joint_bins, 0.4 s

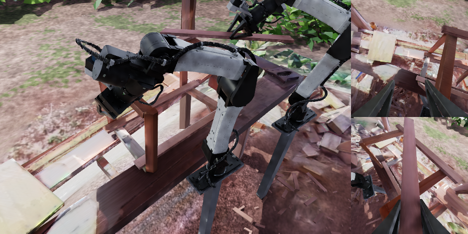R joints 17 76 91 -63 -34 -33, 277 -47 349, 37 70 -61, 89 -46 1, 36. L joints 73 83 104 -78 31 39, 172 507 352, 63 30 -71, 43 -90 0, 60. Camera -363 667 814, 59 -42 -69, -58 -82 0

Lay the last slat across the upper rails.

160 147 152 121 137 132 0 128 128 128 128 128 128 162
